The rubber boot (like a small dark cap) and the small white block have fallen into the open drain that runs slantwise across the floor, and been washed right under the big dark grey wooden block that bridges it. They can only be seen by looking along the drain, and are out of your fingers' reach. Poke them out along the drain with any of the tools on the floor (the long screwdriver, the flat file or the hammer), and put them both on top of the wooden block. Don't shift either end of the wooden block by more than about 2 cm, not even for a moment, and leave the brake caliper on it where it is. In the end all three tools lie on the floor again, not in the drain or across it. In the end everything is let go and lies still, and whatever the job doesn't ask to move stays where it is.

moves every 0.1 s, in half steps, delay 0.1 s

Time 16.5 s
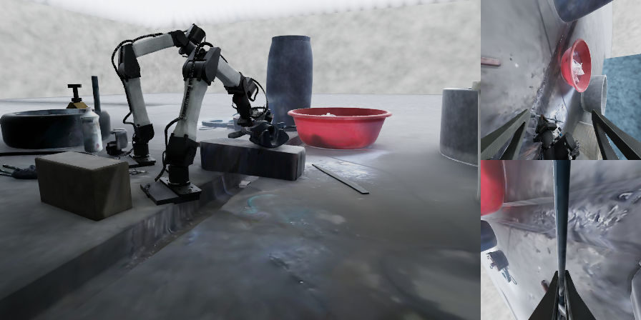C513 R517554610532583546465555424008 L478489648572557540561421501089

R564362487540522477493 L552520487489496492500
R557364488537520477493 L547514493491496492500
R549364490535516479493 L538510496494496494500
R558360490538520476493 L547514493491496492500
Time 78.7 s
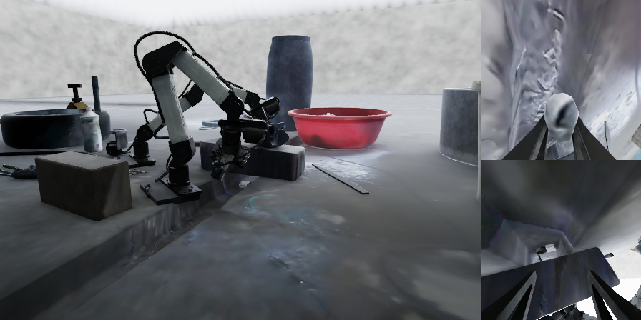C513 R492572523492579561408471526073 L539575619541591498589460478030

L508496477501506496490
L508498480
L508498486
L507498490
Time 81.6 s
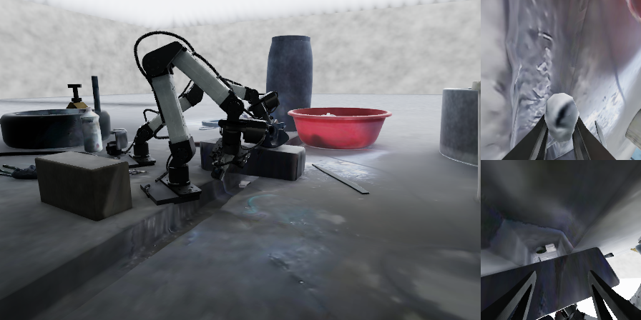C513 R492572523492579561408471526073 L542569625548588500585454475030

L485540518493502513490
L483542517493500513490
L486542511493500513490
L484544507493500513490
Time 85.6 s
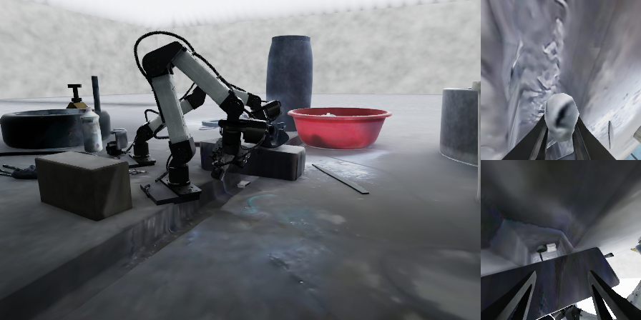C513 R492572523492579561408471526073 L539579617538592492589462477030

L489516463497504506490
L487518465497504506490
L486520466496504507490
L486518475497502506490
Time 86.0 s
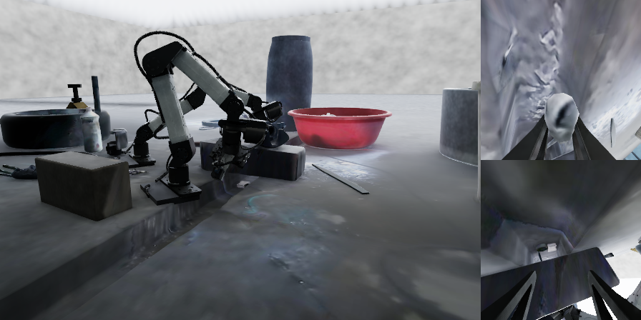C513 R492572523492579561408471526073 L539580613537592491589462476030

L484516476497502506490
L484518476497502506490
L487516476497504506490
L489512472499504504490
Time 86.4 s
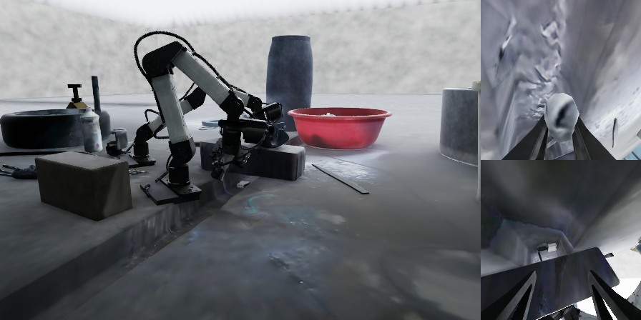C513 R492572523492579561408471526073 L538581611535593490590463477030

L489512469499504504490
L487514473499504504490
L487514479
L489512486
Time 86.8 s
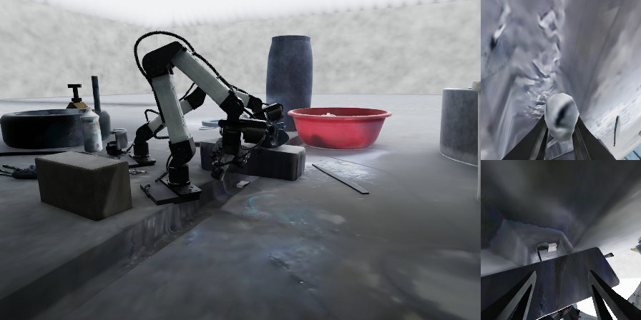C513 R492572523492579561408471526073 L538581608535593490590464476030

L490508490
L490506490
L490506490
L494500492
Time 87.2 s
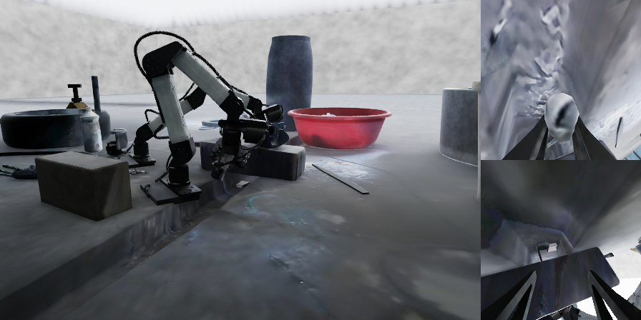C513 R492572523492579561408471526073 L536584607532594488591466477030

L501492496
L506486497
L506486500504504496490
L506484503
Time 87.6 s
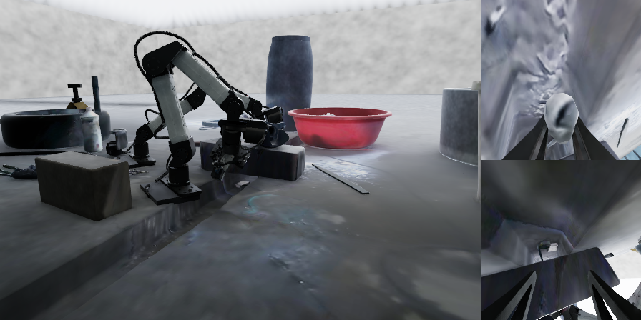C513 R492572523492579561408471526073 L536585606532594487591466477030

L503486506
L503488508
L503488508
L504492507
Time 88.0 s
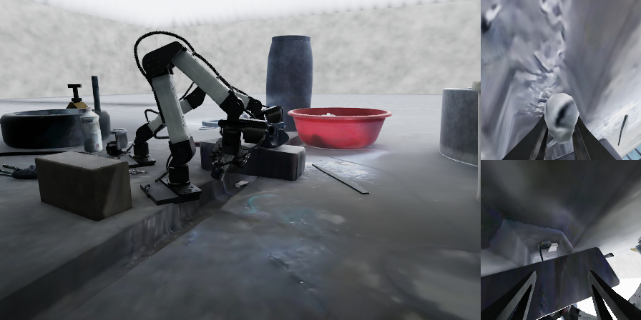C513 R492572523492579561408471526073 L536584606533594487590465475030

L501496507
L503496506
L503496506
L501496504
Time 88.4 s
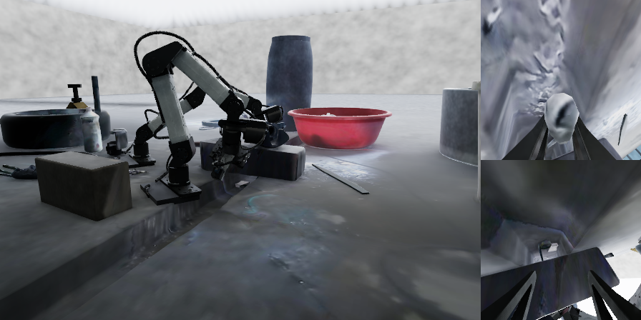C513 R492572523492579561408471526073 L536583606533594488590465475030

L503496503
L501496501
L503496500
hold
hold
L501496501
L501496501
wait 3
L506494511499498499490
L507492524499496496490
L507492535499494496490
L502500547499494499490
L503498554500494497490
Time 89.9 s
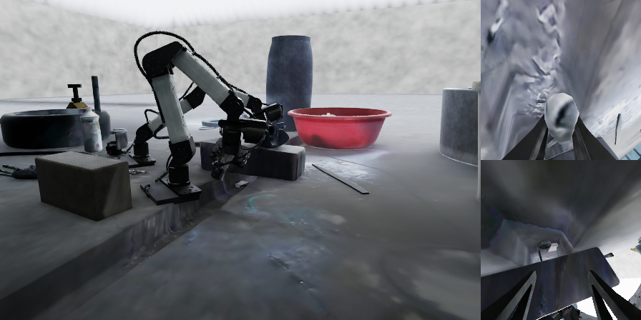C513 R492572523492579561408471526073 L537581608535593489590463476030

L503500551
L499508535499498499490
L493514527
L489518520497504503490
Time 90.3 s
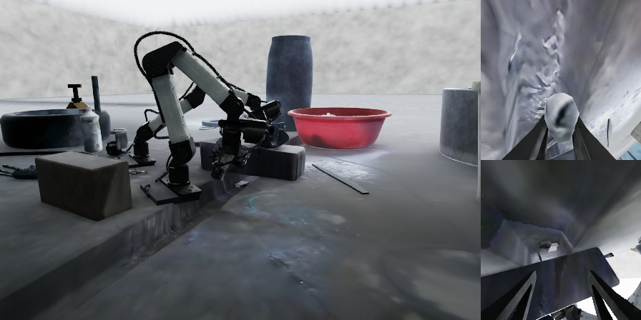C513 R492572523492579561408471526073 L539579616538592491590461479030

L487516518499506504490
L487518516499506504490
L486516514499506504490
L483516514499506504490
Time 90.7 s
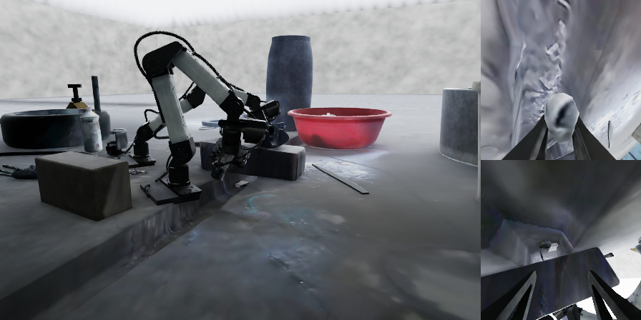C513 R492572523492579561408471526073 L538579619539592492589461478030

L483516511497506506490
L480516509497506506490
L479518504496506507490
L480518500496506507490
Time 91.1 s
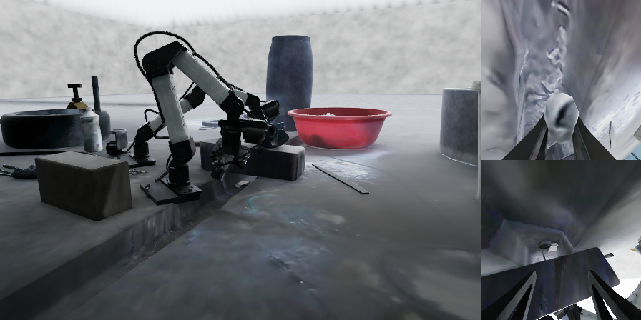C513 R492572523492579561408471526073 L538578621539592493589461476030

L480520497496504507490
L480520497494504506490
L480520497493504507490
L480520497493504507490
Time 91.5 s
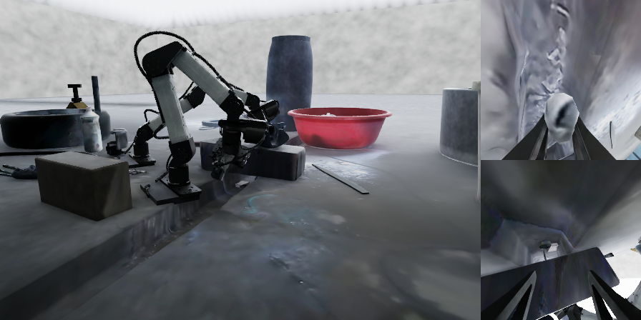C513 R492572523492579561408471526073 L538578621539592493589461475030

L483522497494502506490
L483522494493502507490
L487516493494502506490
L496506493
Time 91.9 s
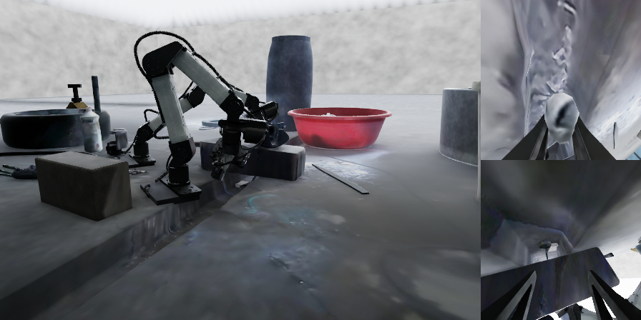C513 R492572523492579561408471526073 L536580621537593491589462475030

L497506494
L497506497
L497506497
L496506499
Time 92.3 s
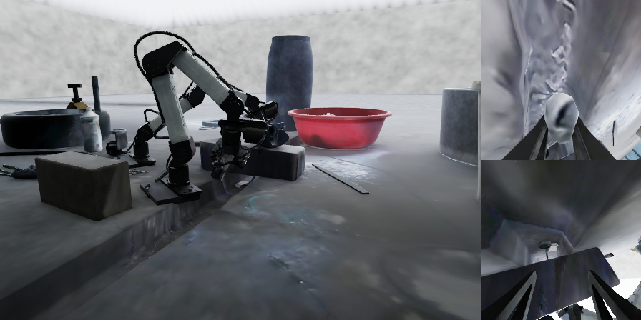C513 R492572523492579561408471526073 L536580621537592490589462475030

L497506500
L497506500
L500506500
L500506500
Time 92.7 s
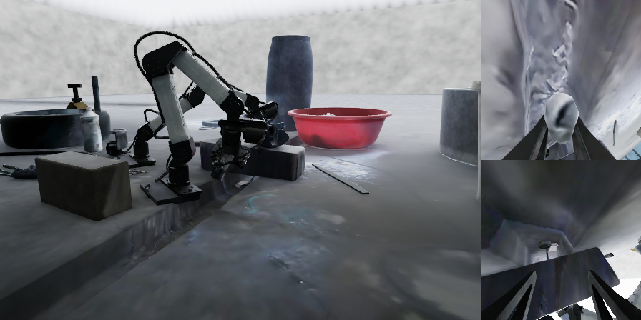C513 R492572523492579561408471526073 L535580621536593490589463475030

L500504500
L501504501
L501504501
L500504500
L501504501
L501504501
hold
L499508501
L497512503500498503490
L497512503
L497512503
L497514497
L496516490499498504490
L496518484
L494520477497498506490
L491522475496498507490
L491524469496498507490
L489526460496500507490
L489528455494502509490
L487528453496502510490
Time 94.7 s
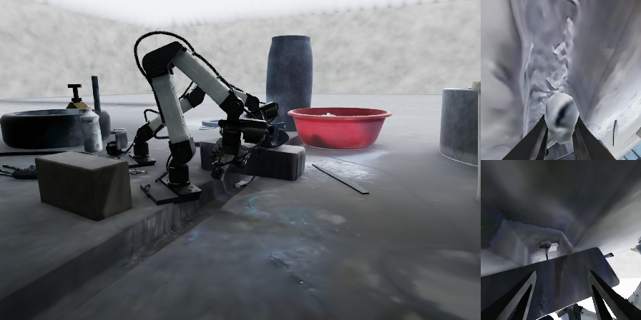C513 R492572523492579561408471526073 L535581619535593489590463476030

L490524456496502507490
L487526456496500507490
L484528456494500509490
L487524456496500507490
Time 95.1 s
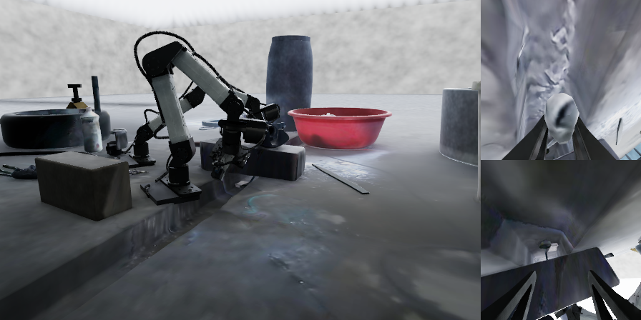C513 R492572523492579561408471526073 L534582614533594488590465475030

L493518456497502506490
L493518456496502504490
L491520455496502507490
L489522455496500507490
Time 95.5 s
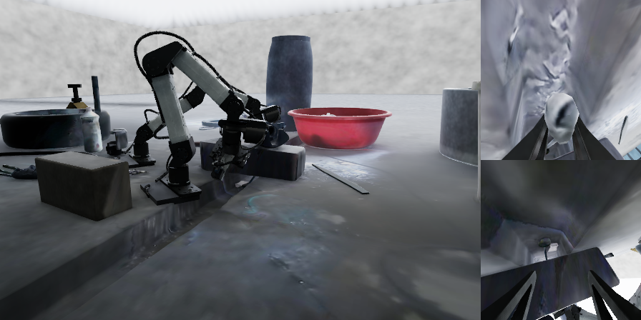C513 R492572523492579561408471526073 L534583610532594486590466474030

L489522455496500507490
L486524455496500507490
L484524456496502507490
L484524456496502507490
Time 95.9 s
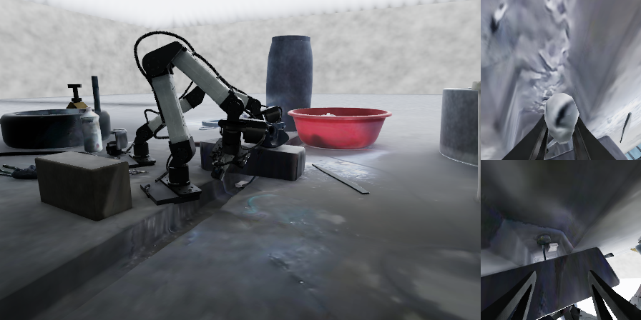C513 R492572523492579561408471526073 L534584605530594485591467474030

L490520456496502507490
L491518455496502504490
L490520453494502506490
L487522453496502507490
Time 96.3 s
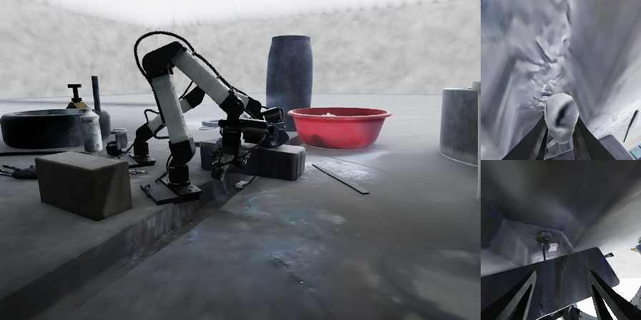C513 R492572523492579561408471526073 L533585601529594484591468472030

L487524453496502507490
L486524455496500507490
L484526459496500507490
L484526465496500507490
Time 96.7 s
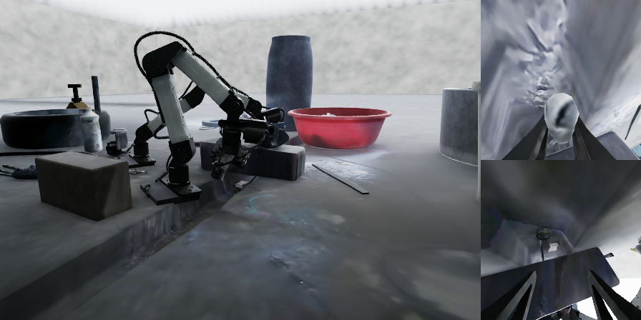C513 R492572523492579561408471526073 L533585596528595483590468471030

L486524466496500507490
L489522466497502506490
L487524465497502506490
L487524468497502506490
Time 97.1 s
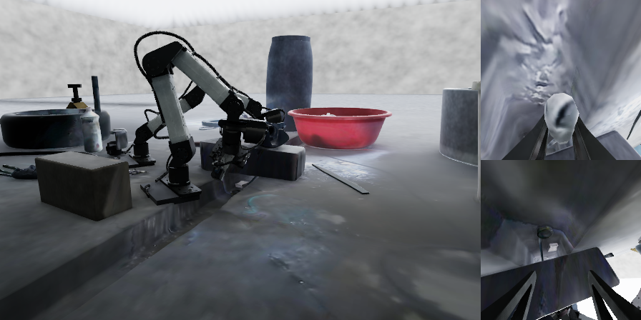C513 R492572523492579561408471526073 L533585594527595483590469471030

L487524473497500506490
L487524482497500506490
L487524484497500506490
L487524484497500506490
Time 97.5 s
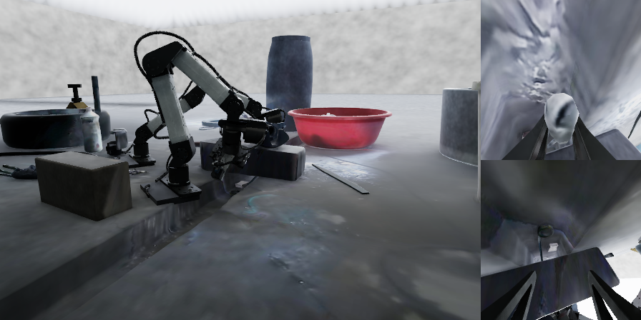C513 R492572523492579561408471526073 L533585592527595482590469470030

L487524484497500506490
L490520484
L496514487
L500508492
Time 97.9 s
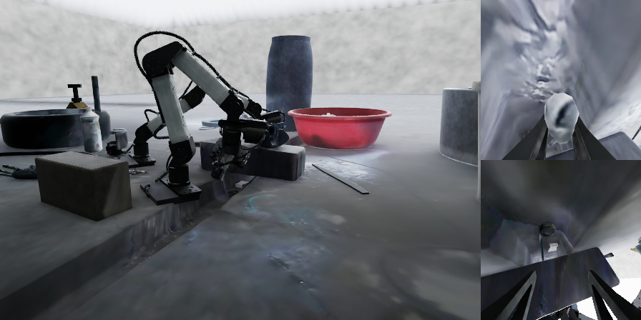C513 R492572523492579561408471526073 L531587591524595482591471471030

L503506497
L501504501
L503504503
L500504503
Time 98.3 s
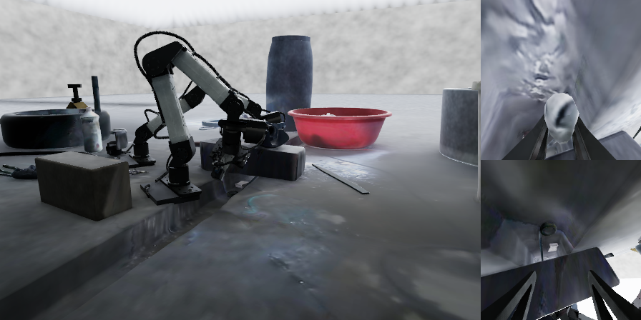C513 R492572523492579561408471526073 L531588590525595481591471470030

L500504503
hold
hold
hold
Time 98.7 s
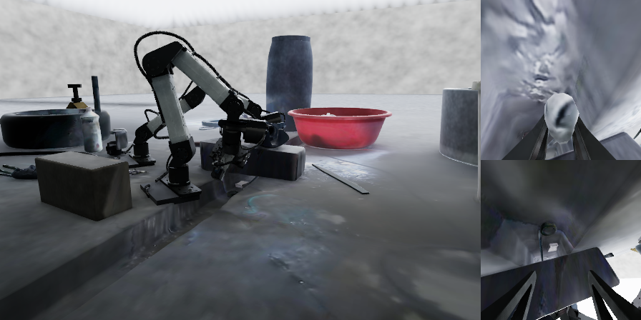C513 R492572523492579561408471526073 L531588590524595481591471471030

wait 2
L503496517501496499490
L507494530
L506492542503494497490
L503488559504494499490
L496484564506496497490
L492482559507500499490
L482480547508504500490
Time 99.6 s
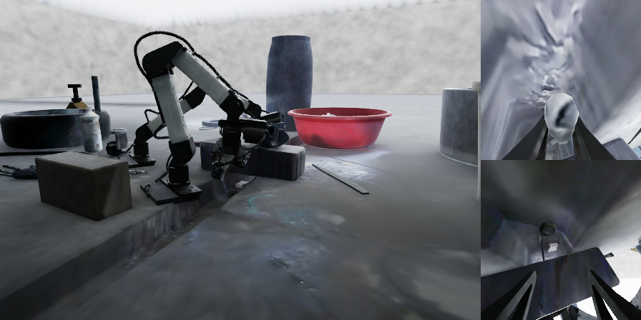C513 R492572523492579561408471526073 L531589597525595482592471475030

L476478535510506501490
L477476528510508501490
L482466521511508497490
L483458517513510496490
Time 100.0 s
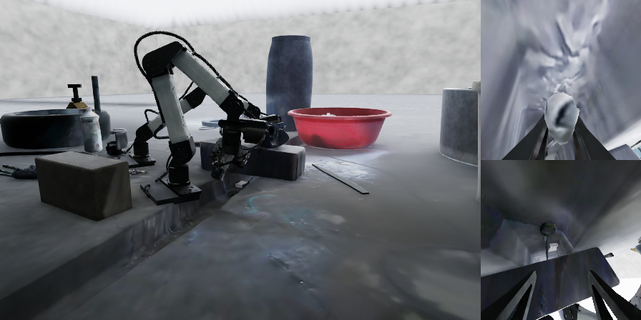C513 R492572523492579561408471526073 L528592600522596481593474475030

L479456516514510497490
L482456518514508497490
L480458514514506500490
L479460510516506501490
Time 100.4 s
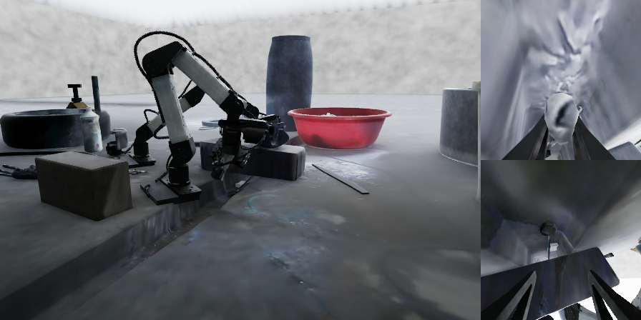C513 R492572523492579561408471526073 L527591599523595481592473473030

L476462507514506503490
L476464513514506503490
L479464513514504503490
L479466513514504503490
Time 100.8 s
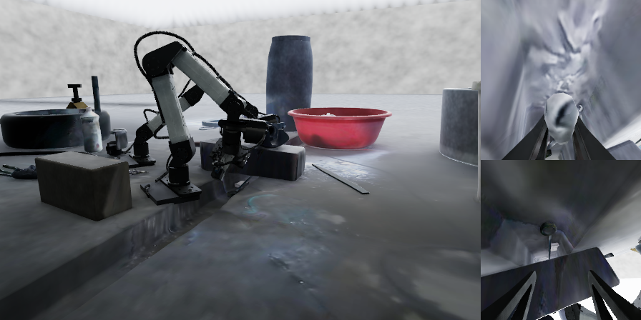C513 R492572523492579561408471526073 L526591599523595481592472473030

L479466513514504503490
L480466514514504503490
L480466514514504503490
L482468513513504504490
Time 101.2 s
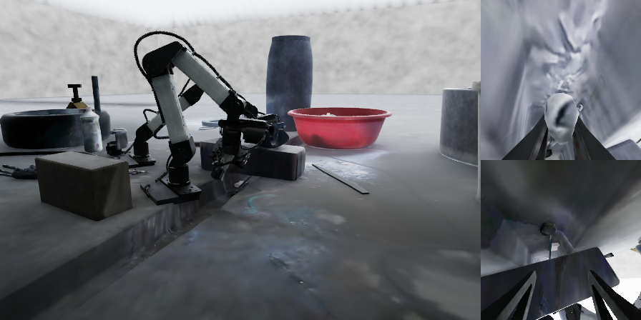C513 R492572523492579561408471526073 L525590600523596482592473472030

L487474510508504503490
L490484507506504503490
L499492501
L504494499
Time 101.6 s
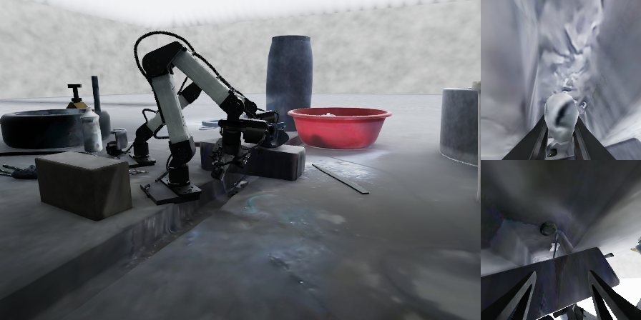C513 R492572523492579561408471526073 L523587601520597487592476468030

L504496499
L504496499
L504496499
L504496499
L504496499
L504496499
L504496499
L504496499
L504496499
L508496491
L513496484
L517496480497498497490
L521496473
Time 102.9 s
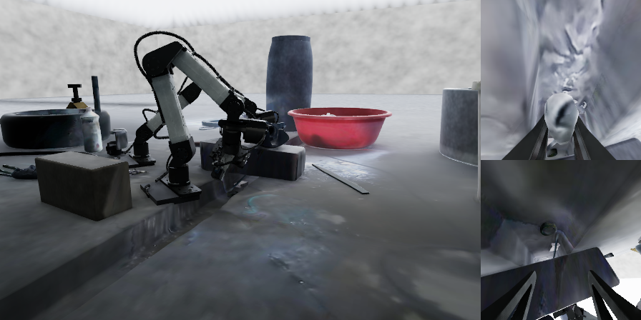C513 R492572523492579561408471526073 L523587601520597487592477469030

L525500469497500494490
L524504467497500494490
L523512469
L524514470
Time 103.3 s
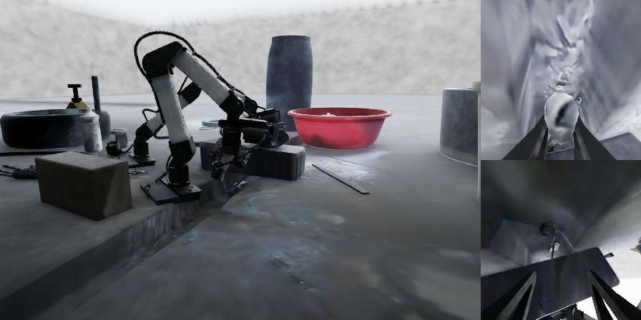C513 R492572523492579561408471526073 L525585597521597486592475469030

L527514470496502496490
L525520472
L518526479
L515532476
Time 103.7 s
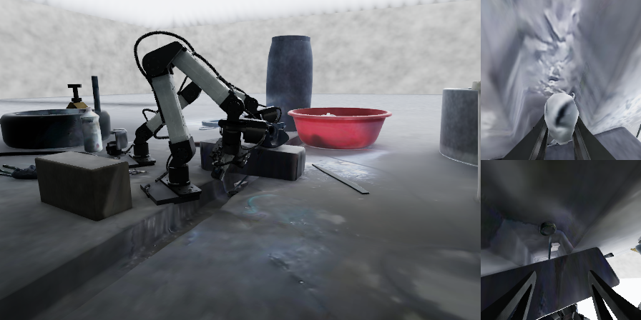C513 R492572523492579561408471526073 L527583595524596486591473469030

L518534470494500500490
L521534467
L521534462493502499490
L524534459493504499490
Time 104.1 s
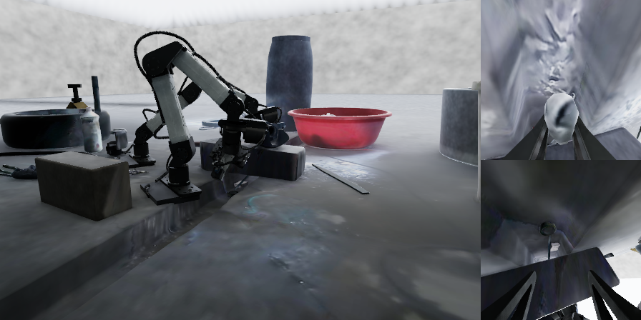C513 R492572523492579561408471526073 L527583595523596487592474469030

L525534457493504499490
L522534460492504497490
L520534463492504497490
L518534467490504499490
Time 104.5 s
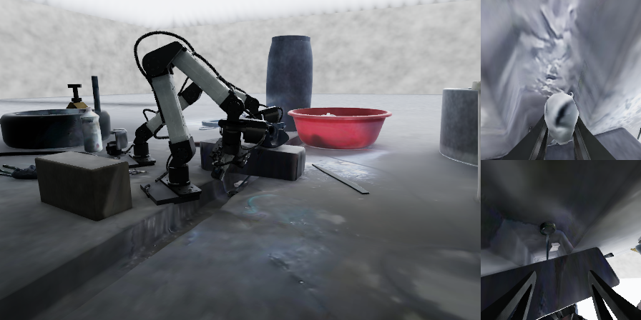C513 R492572523492579561408471526073 L528583593524596488591474469030

L518534467490504499490
L518534467490504499490
L518534467490504499490
L514532472493504499490
L510526487
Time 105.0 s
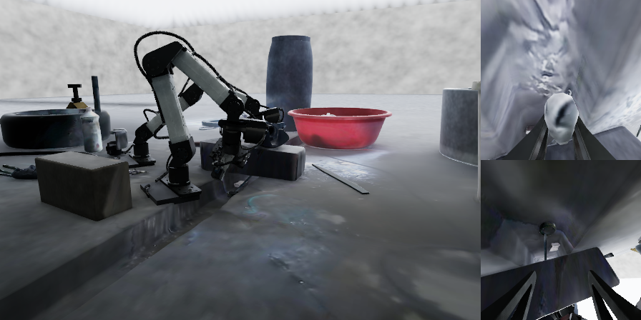C513 R492572523492579561408471526073 L529585589523596483591472468030

L509518506
L507508516
L504504516
L503500511
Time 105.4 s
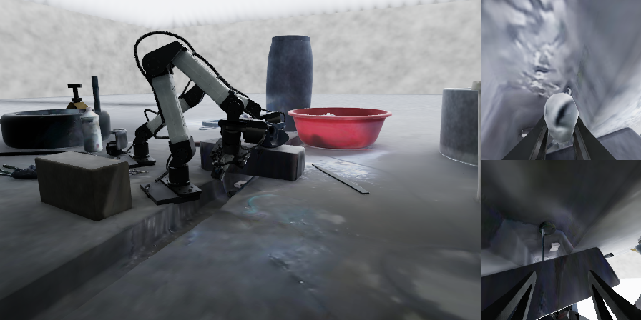C513 R492572523492579561408471526073 L530587587523596482590472468030

L503500511
L503500511
L500500511
L501500510
L500500508
L500500508
L500500506
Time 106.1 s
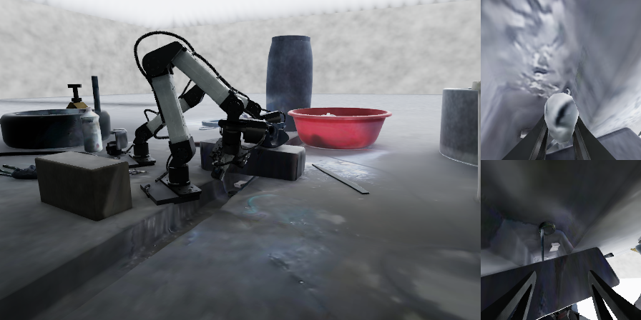C513 R492572523492579561408471526073 L530587587524595482590471468030

L500500506
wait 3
L500500506499494501490
L500500508496490501490
L503502514496488501490
